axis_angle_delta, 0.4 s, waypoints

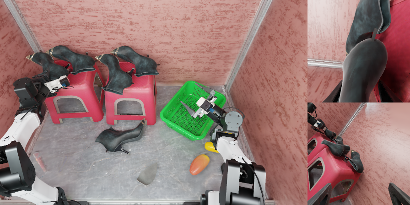R 359 -223 353, 59 77 25, 51 -59 62, 86. L 500 405 313, 99 4 -12, -11 -22 -97, 54. Camera -121 -69 891, 63 -1 -78, 0 -100 1

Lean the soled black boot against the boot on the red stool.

right position: 0.0 0.0 0.0; gripper: 8.7
left position: 0.0 -0.1 -0.3; rotation: -0.14 0.99 0.07 0.5; gripper: 6.9
